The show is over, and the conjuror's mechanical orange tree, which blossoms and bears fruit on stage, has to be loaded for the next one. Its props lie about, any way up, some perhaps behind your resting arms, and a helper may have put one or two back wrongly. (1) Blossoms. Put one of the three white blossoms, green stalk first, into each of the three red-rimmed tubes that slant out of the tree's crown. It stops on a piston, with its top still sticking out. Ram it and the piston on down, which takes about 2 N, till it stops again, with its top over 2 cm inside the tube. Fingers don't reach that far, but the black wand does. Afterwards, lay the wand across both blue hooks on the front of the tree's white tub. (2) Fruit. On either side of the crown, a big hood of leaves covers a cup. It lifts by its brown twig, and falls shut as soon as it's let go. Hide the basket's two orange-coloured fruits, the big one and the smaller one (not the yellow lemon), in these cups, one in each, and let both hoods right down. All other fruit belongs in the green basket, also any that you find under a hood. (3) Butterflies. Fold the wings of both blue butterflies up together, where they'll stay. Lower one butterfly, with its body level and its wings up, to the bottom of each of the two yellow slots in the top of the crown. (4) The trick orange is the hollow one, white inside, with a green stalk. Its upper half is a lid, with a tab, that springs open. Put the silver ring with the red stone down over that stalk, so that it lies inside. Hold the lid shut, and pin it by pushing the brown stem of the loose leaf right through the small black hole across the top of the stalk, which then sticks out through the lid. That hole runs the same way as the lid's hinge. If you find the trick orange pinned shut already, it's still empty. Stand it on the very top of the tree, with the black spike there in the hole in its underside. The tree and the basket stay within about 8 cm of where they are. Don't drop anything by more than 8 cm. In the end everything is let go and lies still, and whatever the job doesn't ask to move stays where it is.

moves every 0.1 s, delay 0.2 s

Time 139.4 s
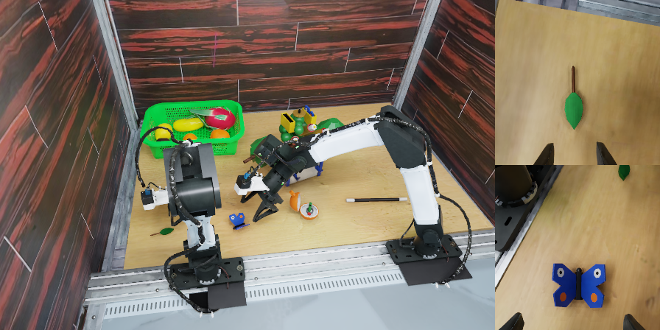C543 R501693402441573466454504589076 L445697398456588482467503594037

R495499503503501502500
R496498503502501502500
R497498503
R498499502
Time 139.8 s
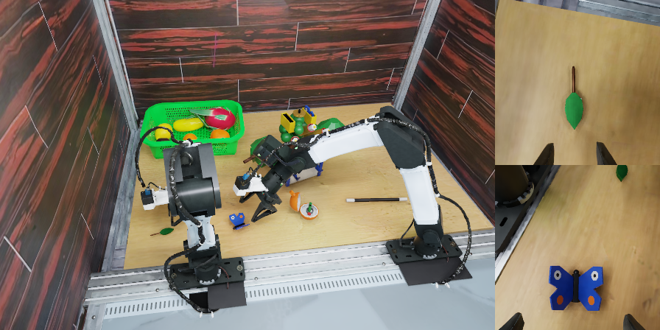C543 R500693402440574468454502589076 L445697397456588482467503594037

R498499502
R498499502
R498499501
R498499501
R498499501
R498499501
R498499501
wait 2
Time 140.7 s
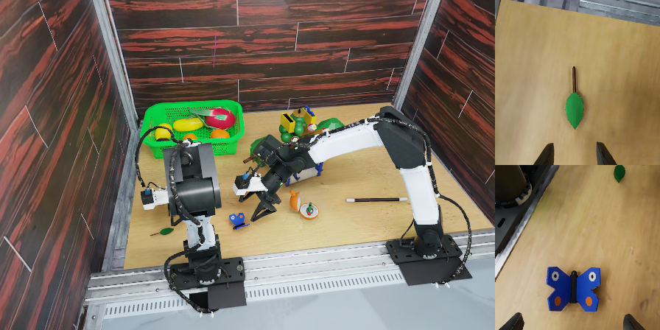C543 R500693403440573469455501589076 L445697397456588481467503594037

hold
hold
hold
R495507497
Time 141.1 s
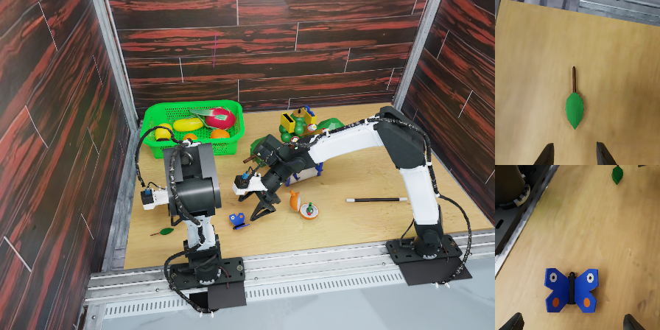C543 R500692403439573469455500589076 L445697397456588481467503594037

R490512494
R487515493
R487513494
R491505498
R491501500
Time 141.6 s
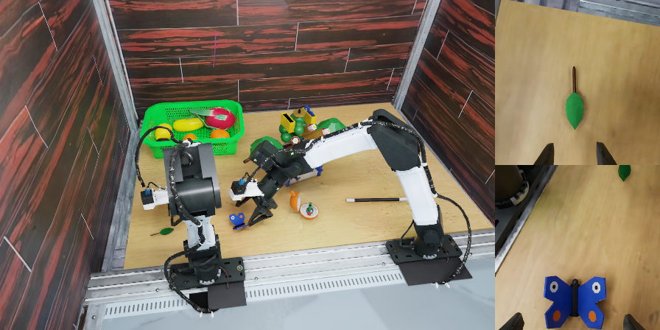C543 R497698400441574468454501589076 L445697397456588481467503594037

R491501500
R491503499
R492505498
R493505498
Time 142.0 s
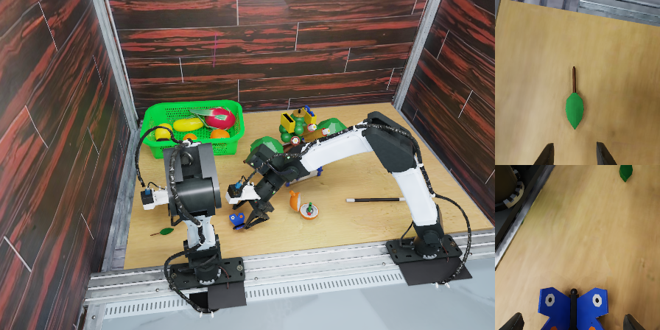C543 R494699400440573469455501589076 L445697397456588481467503594037

R493504499
R494502500
R496500501
R497499501
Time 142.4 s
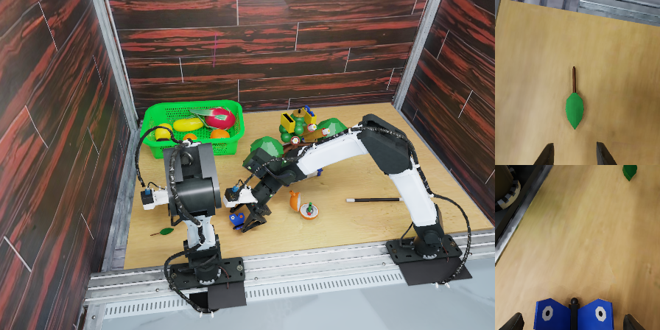C543 R493701399440574469455501589076 L445697397456588481467503594037

R498498501
R498498501
R498499501
R499499501
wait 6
R499499500500500500460
R499499500500500500460
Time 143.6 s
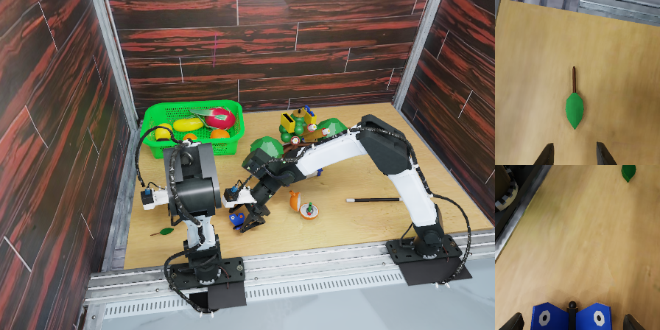C543 R492701399439573469455500589076 L445697397456588481467503594037

R500499500500500500460
R501502500500500500464
R501502500500500500474
R502502500
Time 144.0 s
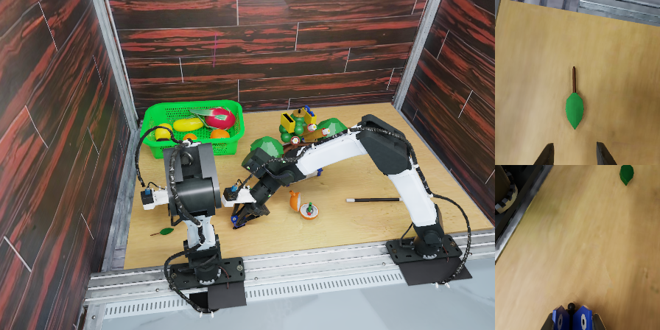C543 R492700399439573469455500589005 L445697397456588481467503594037

R502502499
R502502499
R502502499
R502502499
R502502499
R502502499
R502502499
R502503499
R503503499
R502502499
R502502499
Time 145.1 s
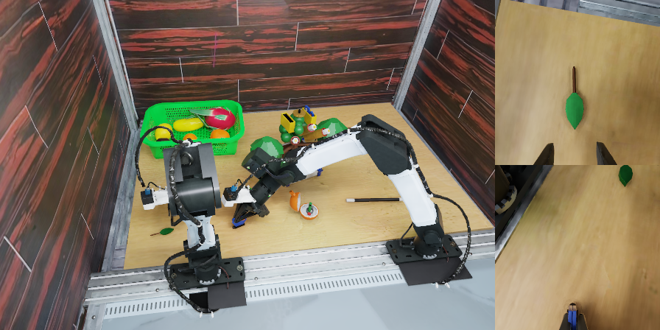C543 R492700399438573469455499589005 L445697397456588481467503594037

R502502499
R502502499
R502502499
R502502499
R502502499
R505479502499502498497
R508456506499504498497
R516438516500512496497
R520420528501519498497
R513428526502516501497
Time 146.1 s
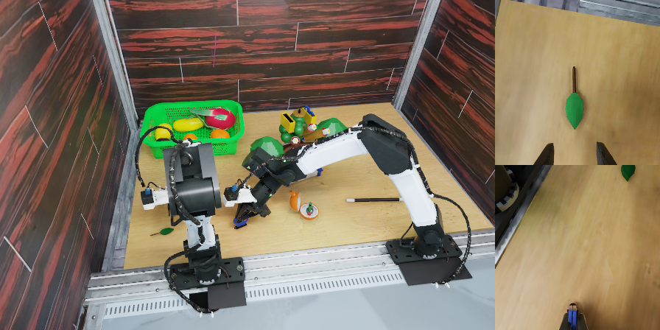C543 R495698399442576470458503590005 L445697397456588481467503594037

R515430532502519501497
R520437537501522498497
R527439541500526496497
R529432545501529497497
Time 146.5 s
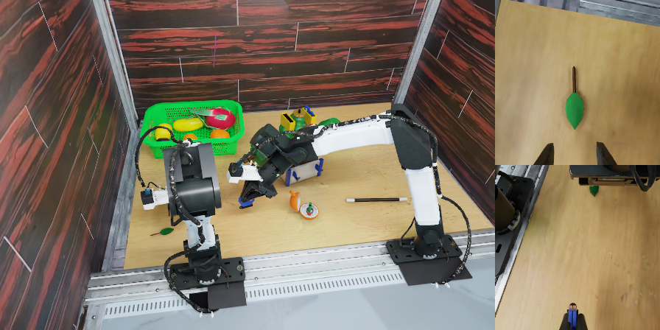C543 R498680406438577481473502596005 L445697397456588481467503594037

R529430546502530499497
R529435545502530500497
R530444545502530500497
R531449545502530500497
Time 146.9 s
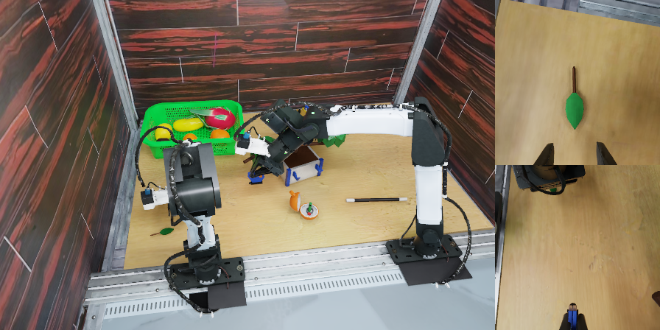C543 R505664418438579499500502600005 L445697397456588481467503594037

R531451546502530500497
R531448546502530502497
R532446546503530503497
R533447545503531502497
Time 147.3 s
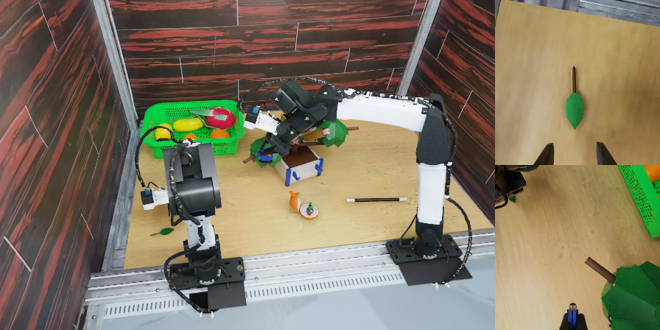C543 R511655430443580516528501596005 L445697397456588481467503594037

R533452544503530502497
R531459544503530502497
R524479533501523500497
R523491534501523499497
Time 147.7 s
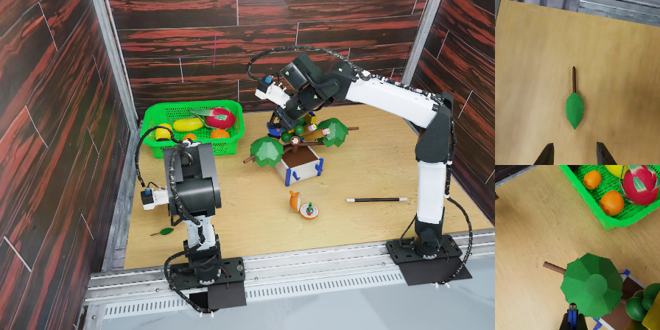C543 R518639442446577533553501585005 L445697397456588481467503594037

R523493536501524500497
R523489542503528502497
R523485546505529504497
R519485534505523504497
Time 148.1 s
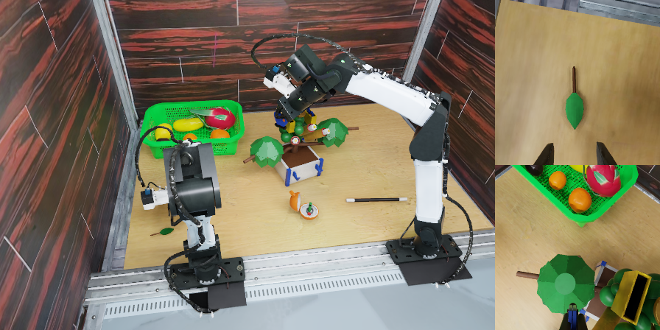C543 R523640451456579543569500572005 L445697397456588481467503594037

R518488531505521504497
R516488529505519504497
R516488531506519504497
R514487528506516504497
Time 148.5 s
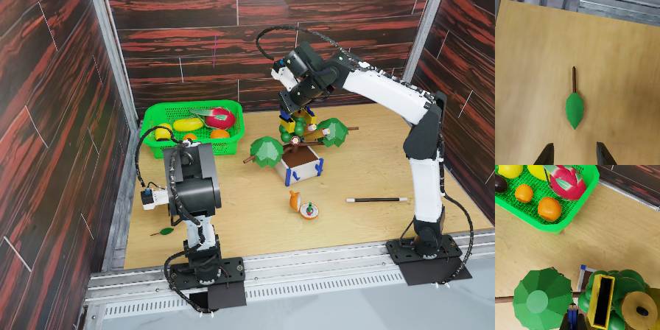C543 R526640459463577552582500557005 L445697397456588481467503594037

R511490522505512504497
R508491517505509504497
R506493515505507504497
R506497514505506503497
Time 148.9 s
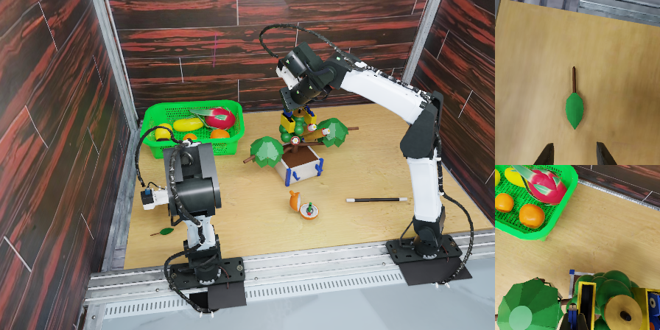C543 R528640463468576556588501548005 L445697397456588481467503594037

R507496513505506503497
R507491513506506503497
R509488512506506503497
R510486511506505502497
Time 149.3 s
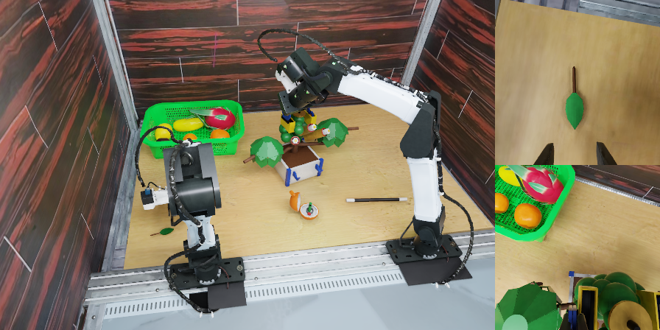C543 R527645464469577556589502547005 L445697397456588481467503594037

R511485510506505502497
R511482509506504502497
R511481509506504502497
R511479509506504502497
